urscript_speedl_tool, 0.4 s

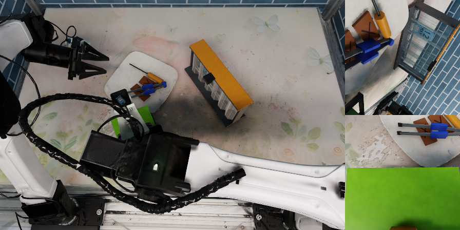R -94 502 159, -26 77 58, 92 1 39, 20. L -218 565 391, 90 44 5, 37 -81 46, 39. Camera 709, -2 93 38, 100 3 0

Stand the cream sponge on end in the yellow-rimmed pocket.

speedl(in_tool([-0.002, 0.002, 0.003, 0.00, 0.00, -0.01]), a=5) # right
rq_move(255) # right
speedl(in_tool([-0.075, -0.048, 0.010, 0.20, -0.15, 0.60]), a=5) # left
rq_move(143) # left
